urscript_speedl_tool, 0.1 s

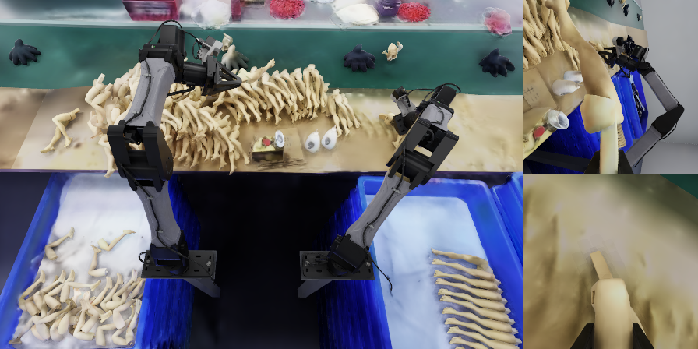R 492 834 656, -9 80 59, 90 -20 40, 29. L -66 584 592, 94 33 12, 35 -91 -23, 11. Camera 884, 0 89 46, 100 -1 0

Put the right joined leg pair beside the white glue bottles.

speedl(in_tool([0.000, 0.000, 0.000, 0.00, 0.00, 0.00]), a=5) # right
rq_move(255) # right
speedl(in_tool([0.000, 0.005, -0.001, -0.01, 0.03, 0.02]), a=5) # left
rq_move(254) # left
